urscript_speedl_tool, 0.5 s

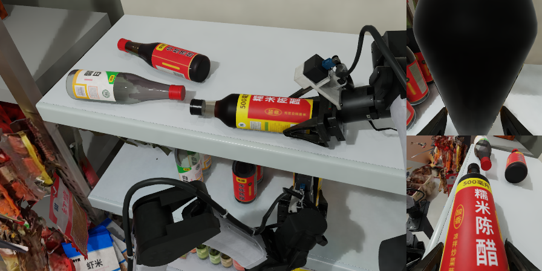R 114 470 500, -87 39 31, 26 -16 95, 71. L 164 738 516, 34 18 92, 94 -6 -33, 59. Camera 867, -8 71 70, 99 11 0

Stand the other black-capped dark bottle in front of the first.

speedl(in_tool([0.000, -0.001, -0.001, 0.01, 0.02, -0.01]), a=5) # right
rq_move(192) # right
speedl(in_tool([-0.077, -0.006, 0.018, -0.03, -0.10, 0.13]), a=5) # left
rq_move(202) # left
